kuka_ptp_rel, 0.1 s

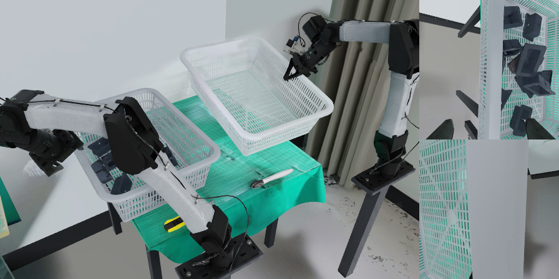R joints -1 97 81 -45 -26 10, 415 -240 177, 44 43 -78, 5 -88 -46, 17. L joints 46 127 126 -89 37 34, 369 544 179, 44 -42 -79, 7 -86 50, 69. Camera -435 606 781, 68 -41 -60, -52 -86 0

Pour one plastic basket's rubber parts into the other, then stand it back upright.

R: PTP_REL {A1 0.52, A2 1.56, A3 -0.31, A4 0.19, A5 0.36, A6 0.53}
R: GRIP(0.0)
L: PTP_REL {A1 0.04, A2 -0.24, A3 -0.37, A4 0.17, A5 -0.03, A6 -0.02}
L: GRIP(68.4)
